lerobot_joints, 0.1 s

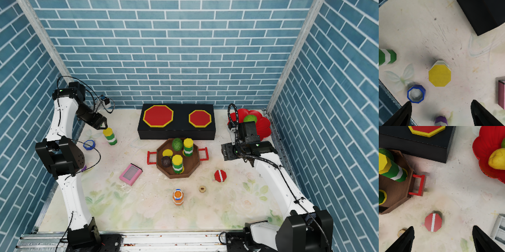R joints 9 72 60 -43 -4 -4, 325 -246 192, 55 15 -82, 25 -97 -1, 71. L joints 11 132 138 -83 12 44, 486 368 178, 25 -15 -96, -55 -83 -1, 72. Camera -120 -52 890, 64 -2 -77, -1 -100 1
{"right_j1.pos": 8.8, "right_j2.pos": 71.8, "right_j3.pos": 60.0, "right_j4.pos": -43.0, "right_j5.pos": -3.9, "right_j6.pos": -4.4, "right_grip.pos": 77, "left_j1.pos": 11.5, "left_j2.pos": 131.8, "left_j3.pos": 137.7, "left_j4.pos": -82.6, "left_j5.pos": 11.9, "left_j6.pos": 43.6, "left_grip.pos": 78}

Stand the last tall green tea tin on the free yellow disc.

{"right_j1.pos": 8.8, "right_j2.pos": 71.8, "right_j3.pos": 60.0, "right_j4.pos": -43.0, "right_j5.pos": -3.9, "right_j6.pos": -4.4, "right_grip.pos": 79, "left_j1.pos": 11.4, "left_j2.pos": 133.7, "left_j3.pos": 131.8, "left_j4.pos": -76.9, "left_j5.pos": 10.7, "left_j6.pos": 43.0, "left_grip.pos": 79}
